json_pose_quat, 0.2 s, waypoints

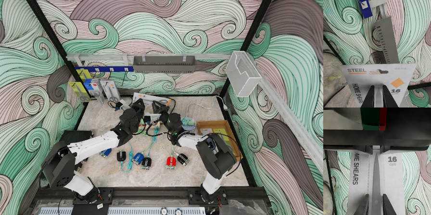R 421 -19 283, 80 57 18, -1 -29 96, 19. L 420 58 306, 99 -11 -2, -1 -31 95, 12. Camera -108 -69 883, 64 1 -77, 0 -100 -1
{"right": {"position": [0.421, -0.019, 0.283], "rotation": [0.269, 0.356, 0.532, 0.720], "gripper": 0.019}, "left": {"position": [0.420, 0.058, 0.306], "rotation": [0.442, 0.600, 0.388, 0.542], "gripper": 0.012}}

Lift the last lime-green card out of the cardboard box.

{"right": {"rotation": [0.270, 0.355, 0.531, 0.720], "gripper": 0.046}, "left": {"position": [0.420, 0.058, 0.305], "gripper": 0.006}}
